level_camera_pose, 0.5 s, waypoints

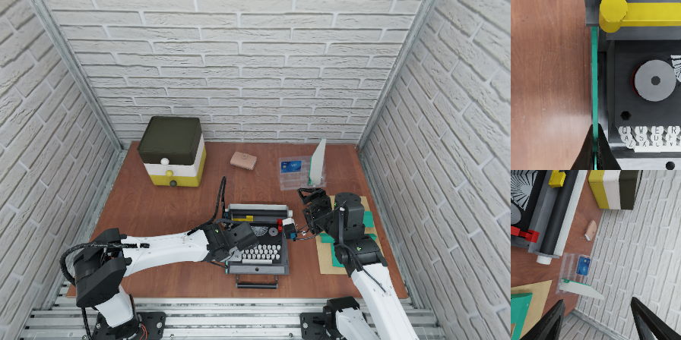R 155 659 411, -41 44 80, -28 -90 34, 74. L -83 838 334, 0 92 39, 100 1 -1, 4. Camera 905, 1 78 63, 100 -1 0
R539665353459544580472410534074 L479709334500592539600501499004

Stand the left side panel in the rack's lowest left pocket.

R538665353458543580471410534074 L473707332502592539600498499000
